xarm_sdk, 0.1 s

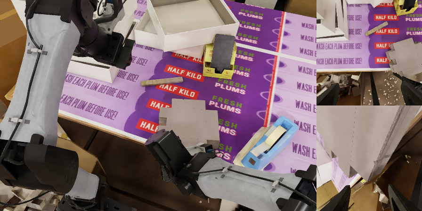R 204 98 73, 54 37 -75, -61 -45 -66, 58. L 283 275 320, 49 -1 -87, -1 -100 1, 92. Camera -118 1 764, 55 21 -81, 35 -94 0
right.set_servo_cartesian([204.0, 97.6, 72.8, -138.9, -1.0, -54.6])
right.set_gripper_position(538)
left.set_servo_cartesian([283.4, 275.1, 320.2, 179.2, -29.5, 0.0])
left.set_gripper_position(850)

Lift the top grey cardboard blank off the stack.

right.set_servo_cartesian([208.7, 86.0, 66.7, -137.5, -1.4, -54.6])
right.set_gripper_position(534)
